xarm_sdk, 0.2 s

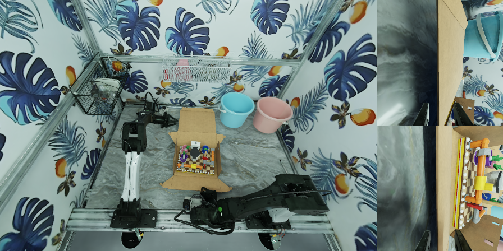R 110 -12 62, 74 20 -64, 66 -2 75, 30. L 560 151 63, 19 -91 -37, -5 -39 92, 29. Camera -135 84 854, 64 -2 -76, 0 -100 3
right.set_servo_cartesian([110.1, -11.5, 62.2, 130.5, -8.6, 98.1])
right.set_gripper_position(270)
left.set_servo_cartesian([559.7, 151.3, 63.4, 112.0, -6.7, 9.0])
left.set_gripper_position(265)

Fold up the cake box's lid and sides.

right.set_servo_cartesian([110.2, -11.7, 62.3, 130.4, -8.5, 98.1])
right.set_gripper_position(277)
left.set_servo_cartesian([558.8, 151.3, 60.2, 111.7, -6.1, 8.8])
left.set_gripper_position(271)
